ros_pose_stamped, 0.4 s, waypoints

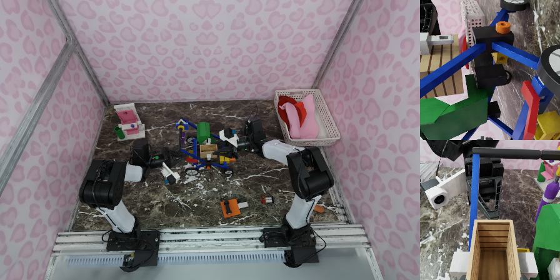R 324 -23 167, -3 97 -24, 100 4 3, 37. L 318 118 115, 29 -93 -21, -6 20 -98, 0. Camera -178 11 986, 55 -1 -83, -2 -100 0
right_pose: {position: {x: 0.3239, y: -0.0231, z: 0.1672}, orientation: {x: -0.540, y: -0.573, z: -0.435, w: 0.437}}
right_gripper: {position: 0.0369}
left_pose: {position: {x: 0.3179, y: 0.1181, z: 0.1148}, orientation: {x: -0.116, y: 0.770, z: -0.621, w: 0.093}}
left_gripper: {position: 0.0000}

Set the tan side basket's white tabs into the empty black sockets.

right_pose: {position: {x: 0.3275, y: -0.0216, z: 0.1527}, orientation: {x: -0.559, y: -0.565, z: -0.426, w: 0.432}}
right_gripper: {position: 0.0000}
left_pose: {position: {x: 0.3177, y: 0.1175, z: 0.1146}, orientation: {x: -0.112, y: 0.769, z: -0.622, w: 0.097}}
